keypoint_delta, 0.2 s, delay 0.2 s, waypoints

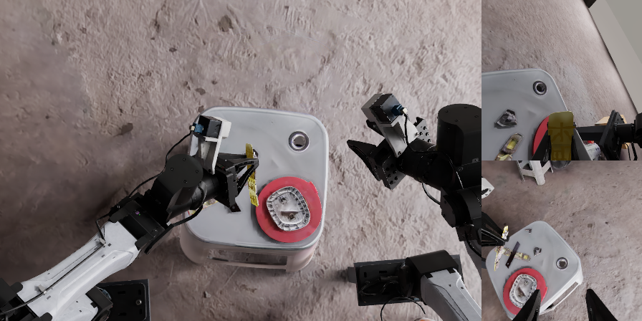R 201 825 204, -59 64 50, 69 9 72, 47. L 15 914 176, 76 46 46, 64 -62 -45, 20. Camera 1065, 0 98 19, 100 0 0

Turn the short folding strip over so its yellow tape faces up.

R519484515560553509591542484 L534499540442577507438570461
